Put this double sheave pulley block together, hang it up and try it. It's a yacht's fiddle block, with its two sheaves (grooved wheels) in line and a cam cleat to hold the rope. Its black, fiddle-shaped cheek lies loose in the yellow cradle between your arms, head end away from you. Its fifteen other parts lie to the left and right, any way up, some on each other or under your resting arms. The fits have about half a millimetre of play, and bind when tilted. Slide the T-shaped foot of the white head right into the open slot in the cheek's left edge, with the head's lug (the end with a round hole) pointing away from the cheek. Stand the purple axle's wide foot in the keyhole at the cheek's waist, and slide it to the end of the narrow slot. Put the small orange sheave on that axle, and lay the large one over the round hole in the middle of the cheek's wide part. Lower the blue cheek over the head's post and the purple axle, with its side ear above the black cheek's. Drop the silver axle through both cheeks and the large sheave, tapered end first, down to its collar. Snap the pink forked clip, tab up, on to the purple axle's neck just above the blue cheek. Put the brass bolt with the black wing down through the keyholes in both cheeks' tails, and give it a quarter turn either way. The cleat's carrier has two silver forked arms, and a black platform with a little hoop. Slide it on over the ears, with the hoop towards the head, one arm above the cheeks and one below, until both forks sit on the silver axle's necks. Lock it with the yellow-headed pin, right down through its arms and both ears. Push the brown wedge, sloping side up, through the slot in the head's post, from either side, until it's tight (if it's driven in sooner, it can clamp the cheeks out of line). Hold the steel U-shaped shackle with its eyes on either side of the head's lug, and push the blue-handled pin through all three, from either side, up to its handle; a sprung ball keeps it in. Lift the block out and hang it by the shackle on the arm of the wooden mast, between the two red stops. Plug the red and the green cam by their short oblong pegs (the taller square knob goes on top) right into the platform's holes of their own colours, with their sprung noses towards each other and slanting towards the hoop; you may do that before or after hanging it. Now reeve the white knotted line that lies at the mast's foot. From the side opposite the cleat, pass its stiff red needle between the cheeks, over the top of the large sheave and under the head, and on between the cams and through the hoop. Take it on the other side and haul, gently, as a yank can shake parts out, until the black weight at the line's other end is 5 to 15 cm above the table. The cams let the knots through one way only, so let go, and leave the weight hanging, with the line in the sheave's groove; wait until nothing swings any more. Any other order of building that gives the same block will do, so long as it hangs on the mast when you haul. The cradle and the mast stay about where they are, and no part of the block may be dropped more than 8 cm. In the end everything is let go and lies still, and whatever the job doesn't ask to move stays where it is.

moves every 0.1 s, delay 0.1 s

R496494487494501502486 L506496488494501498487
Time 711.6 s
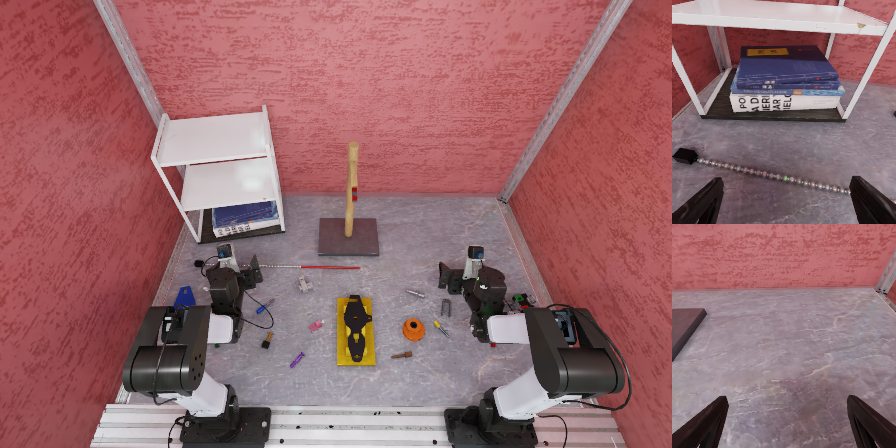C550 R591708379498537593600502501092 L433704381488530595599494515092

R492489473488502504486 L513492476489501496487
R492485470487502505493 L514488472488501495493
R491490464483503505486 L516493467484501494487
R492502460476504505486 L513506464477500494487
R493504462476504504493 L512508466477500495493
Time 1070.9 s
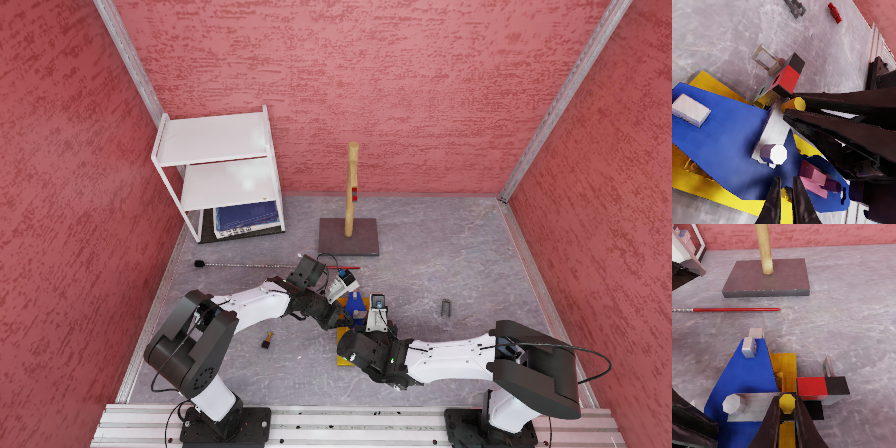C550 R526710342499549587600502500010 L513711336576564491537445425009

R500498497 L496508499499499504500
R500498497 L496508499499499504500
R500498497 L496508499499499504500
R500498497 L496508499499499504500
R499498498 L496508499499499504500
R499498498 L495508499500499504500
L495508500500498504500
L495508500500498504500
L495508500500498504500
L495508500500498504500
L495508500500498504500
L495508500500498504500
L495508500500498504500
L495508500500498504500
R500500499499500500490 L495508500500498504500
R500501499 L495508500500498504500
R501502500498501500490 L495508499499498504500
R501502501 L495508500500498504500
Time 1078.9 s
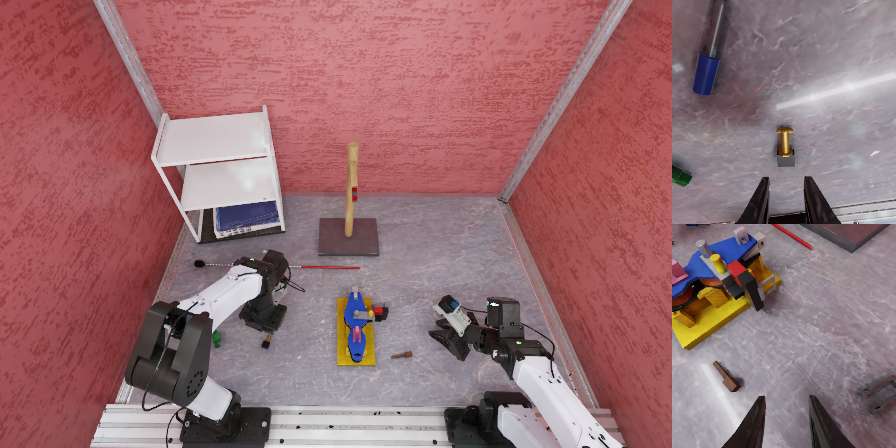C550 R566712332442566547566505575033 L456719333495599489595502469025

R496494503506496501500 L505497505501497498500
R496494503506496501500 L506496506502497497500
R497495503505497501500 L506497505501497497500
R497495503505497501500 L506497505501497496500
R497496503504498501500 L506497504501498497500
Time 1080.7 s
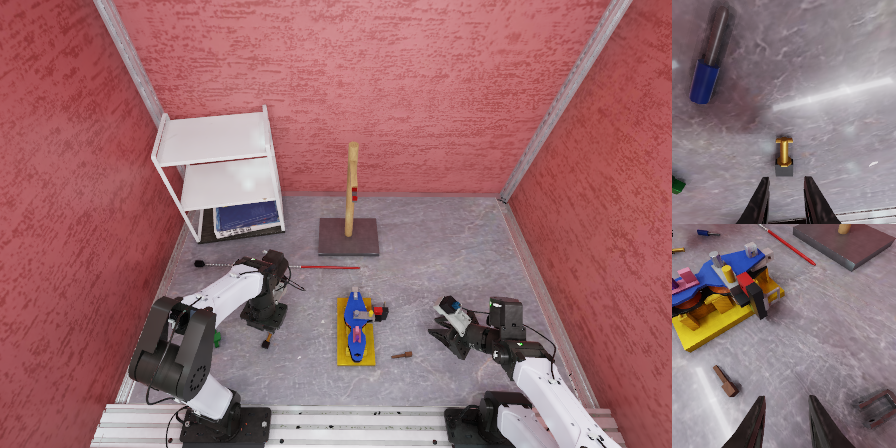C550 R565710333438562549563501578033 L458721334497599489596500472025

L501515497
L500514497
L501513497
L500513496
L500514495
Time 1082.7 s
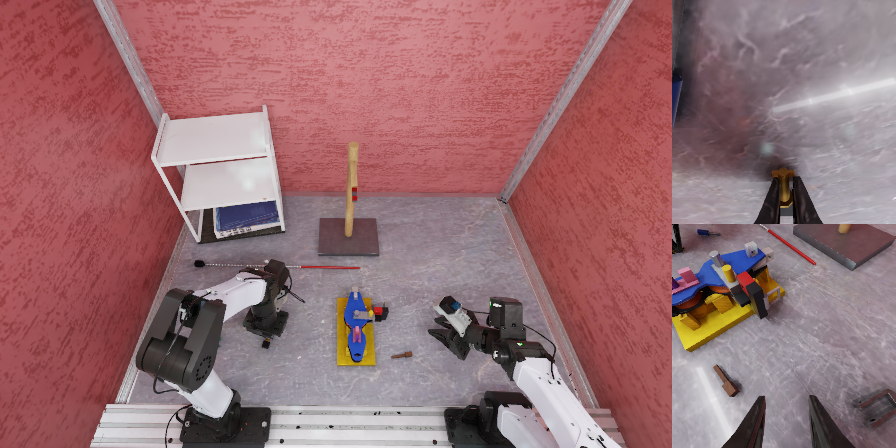C550 R565710333438562549563501578033 L457729333497599489596500471007

L500500499500500501494
L500500499500500501494
L499500500500500500494
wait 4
R486497501497496496500 L499489500
R471494501494492492500 L498477500500499500494
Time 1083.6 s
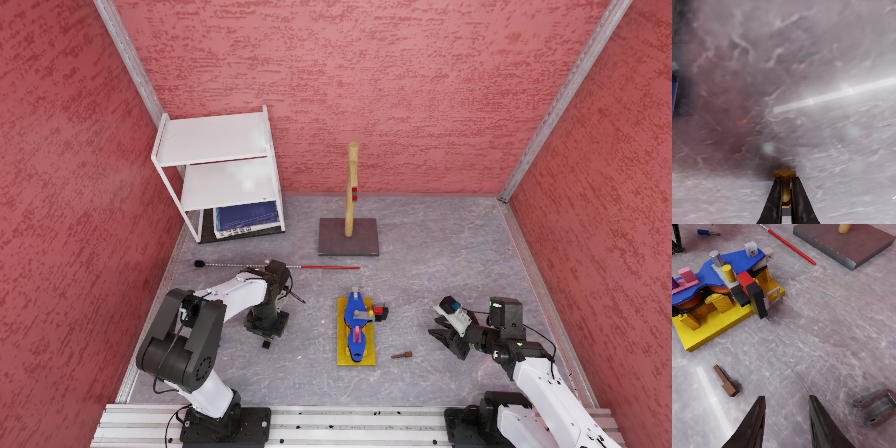C550 R565710333439563548562501578033 L458729333497599489596500470007

R468491503494491491500 L499472500
R470489508495495489500 L500468507500495498494
R471491509495499488500 L499470511499491496494
R466490509496499487500 L498473511496488494494
R465489512498502486500 L499480510494486493494
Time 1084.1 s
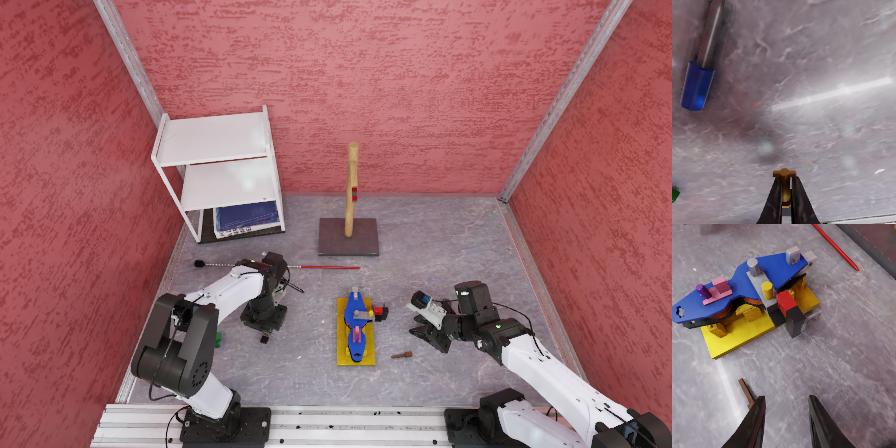C550 R548707333440574531547501588033 L457721336499599488597498475007

R466490514500505486500 L500487510493485492494
R467490514502507486500 L501493509492484492494
R467490516504510487500 L502494511492483491494
R466491517506511488500 L503493513493483490494
R466492517507512488500 L503492515493483490494
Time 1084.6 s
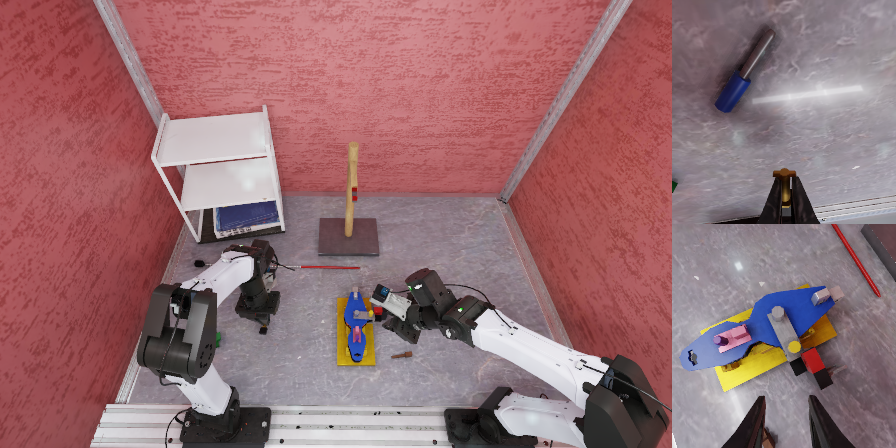C550 R531703335453583530546494589033 L456719340511598481599488494007

R465493516509513490500 L506492514493484489494
R464494515510514491500 L510492513492485488494
R464495514511514493500 L512492512492485488494
R463495513513515495500 L517492512491486487494
R462495512514515496500 L520491512490486486494
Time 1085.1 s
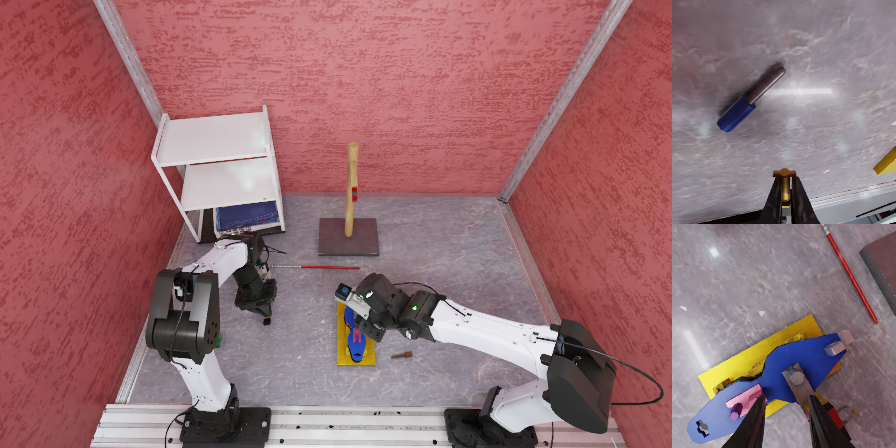C550 R516703337464585539550482585033 L457718345524594477597478511007

R461495510515515497500 L522491512490487486494
R459494513517516499500 L528490510488487485494
R460494515518518500500 L533489509487488484494
R465494516517517501500 L533489507487489485494
R466493516518518503500 L535489507486490485494
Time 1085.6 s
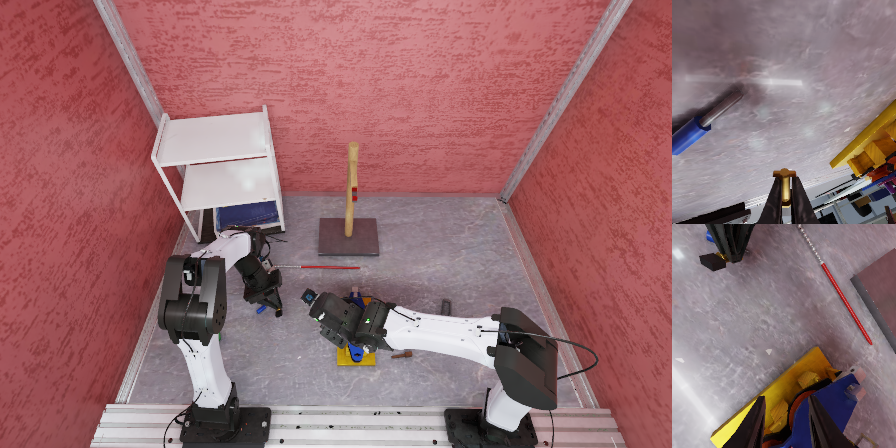C550 R499705338474580554558468575033 L465718350541586471590466527007

R470492515518517504500 L536488505486491485494
R472492513517516504500 L534488505487491486494
R480492511514513504500 L527488503489492489494
R490491510511510503500 L523488503489493490494
R497491508508507502500 L522488503490494491494
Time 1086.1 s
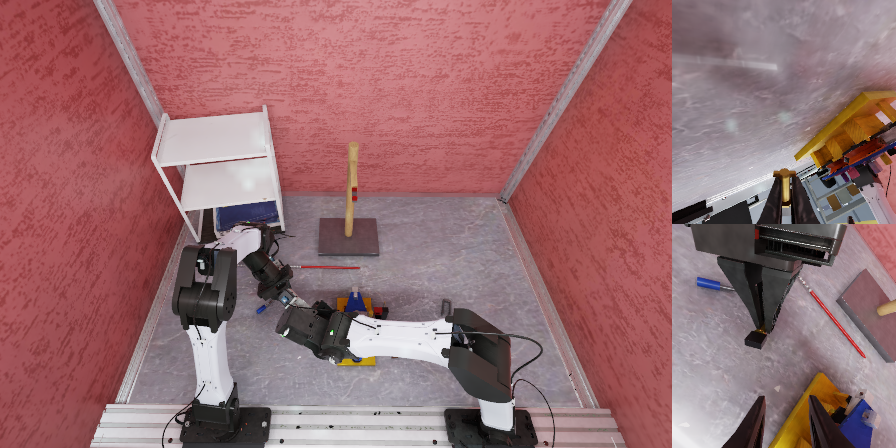C550 R487705341482570569569459560033 L476717353556575465582458539007

R499492507506505502500 L521490503490494492494
R498494505505504501500 L519490501490495493494
R498495505505504501500 L517490502491495493494
R498495504505503501500 L515491502492495494494
R498496503504503501500 L514491501492495494494
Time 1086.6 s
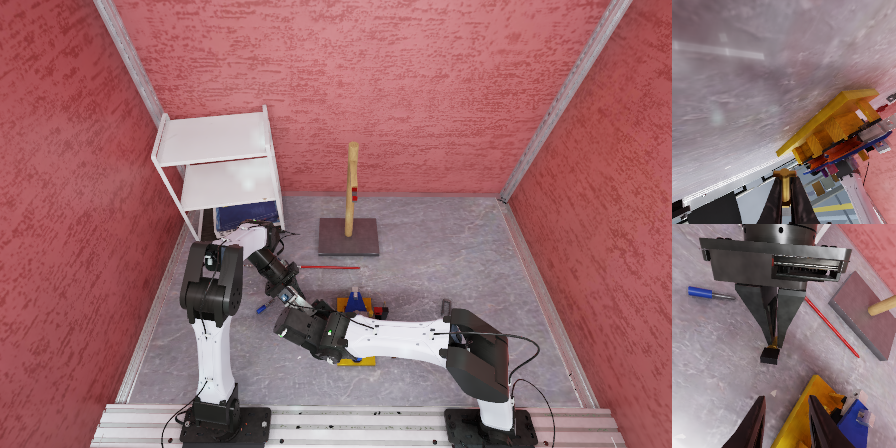C550 R487704343483568572571458556033 L481716354562569462578455545007

R498498501503501500500 L515491501492496494494
R498498501 L512491502493496495494
L510492501494497496494
L507492500494497497494
L506492500495498497494
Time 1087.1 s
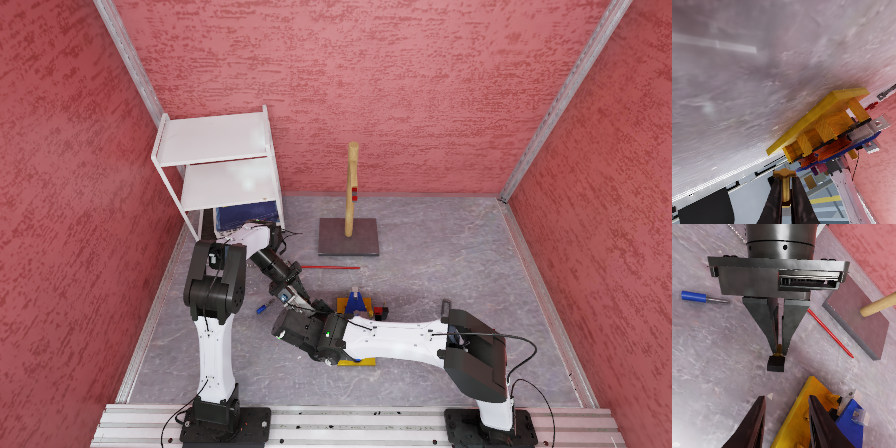C550 R487703343485566574571456554033 L483716355564566461575455548007

L505493500495498498494
L505493500496498498494
L504494499496498498494
L503496499497499499494
L501498499
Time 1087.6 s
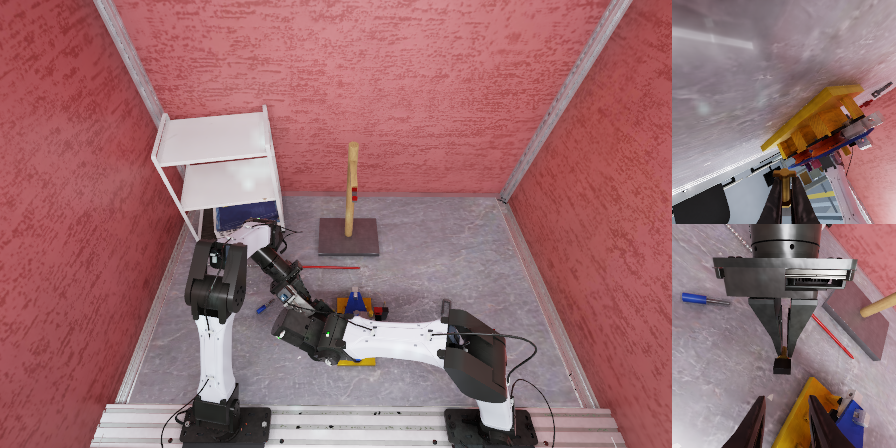C550 R487703343484566574572456554033 L484714355566563460574455550007

hold
hold
hold
hold
R499503505499501500500
R499507509499502500500
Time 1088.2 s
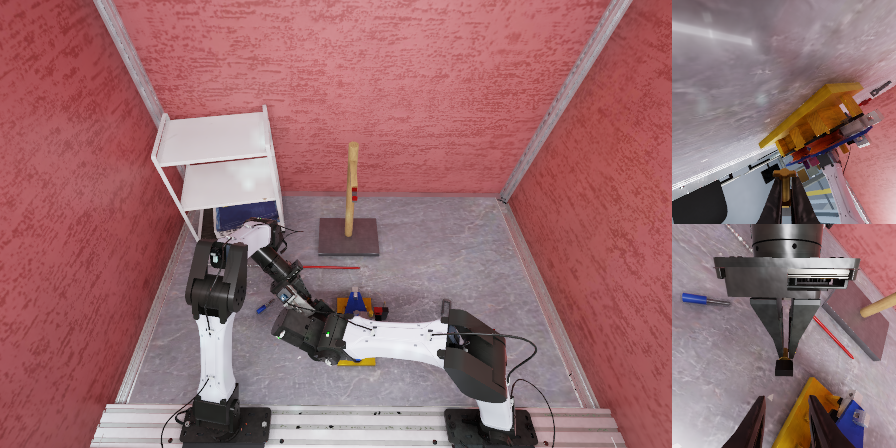C550 R486703343484566574572456554033 L485714355566563459574456551007

R499510512499503499506
R499514511499503498506
R500514513499503498500
R501512513499503498500
R502508509
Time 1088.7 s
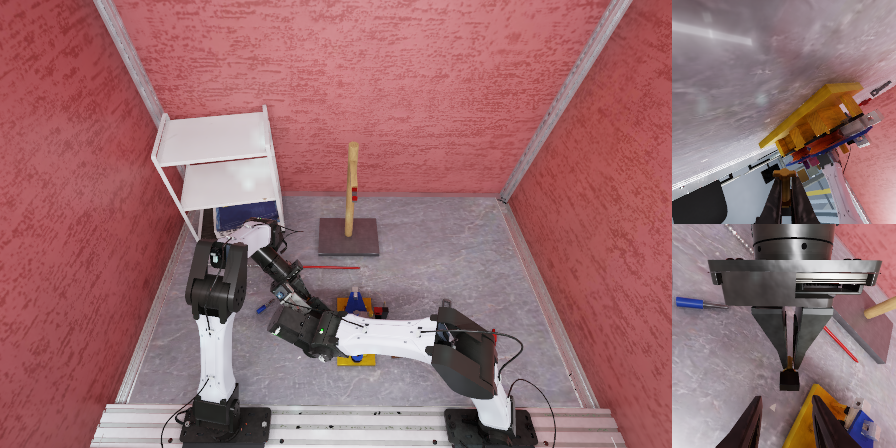C550 R485706346486566574572456553038 L485714355566563459574456551007

R501507509
R502508508
R501508509
R501509509
R501509509
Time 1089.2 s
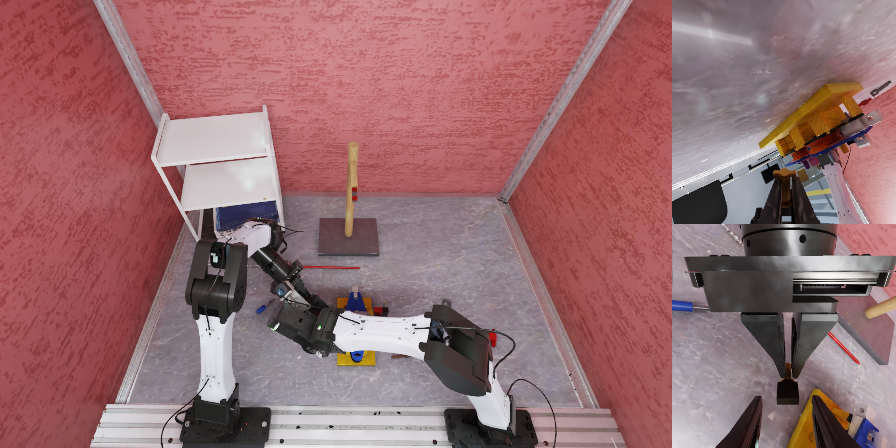C550 R484708349488566574573456552038 L485714355566563459574456551007

R500509509
R500507507
R500506504
R500505502
R501504502
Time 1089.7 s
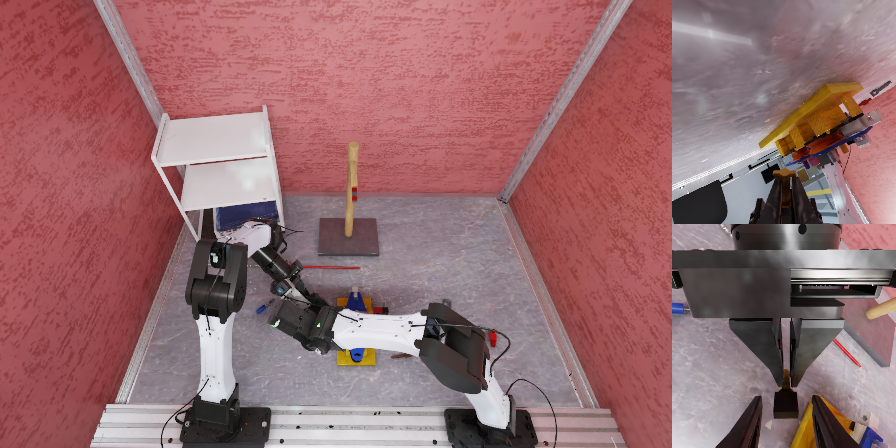C550 R484709351488566575573455551038 L485714355566563459574456551007

R501504502
R501504502
R501504501
R501504501
R500503500
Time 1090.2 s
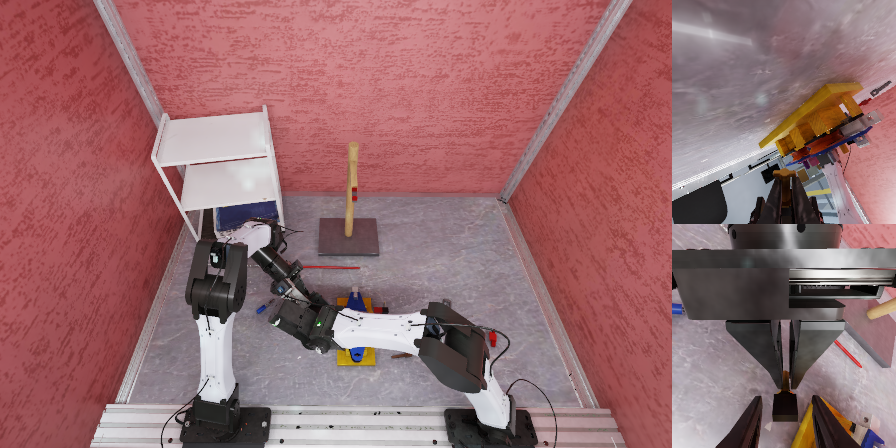C550 R484710351488566574573455552038 L485714355566563459574456551007

hold
hold
hold
hold
R501500500500500500471
R500500500500500500471
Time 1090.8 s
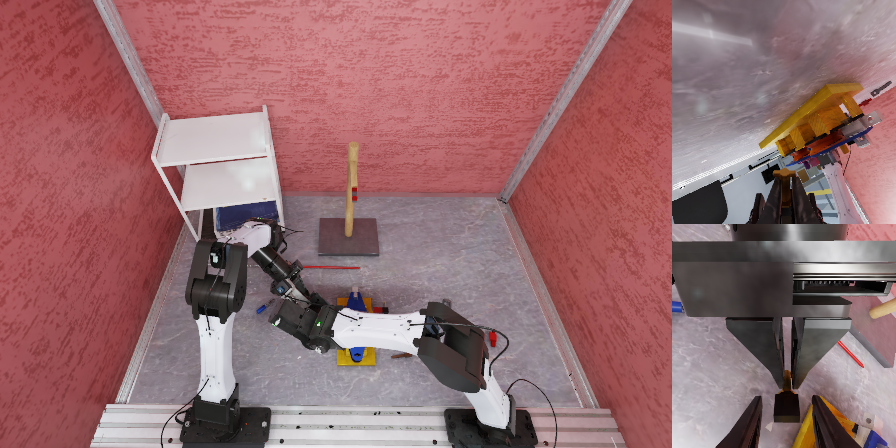C550 R484710351488567574573456552031 L485714355566563459574456551007

R500500500500500500484
R501499500501500500492
R501499500501500500492
R501500500500500500492
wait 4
L500500500500500500514
L500500500500500500509
L500500500500500500507
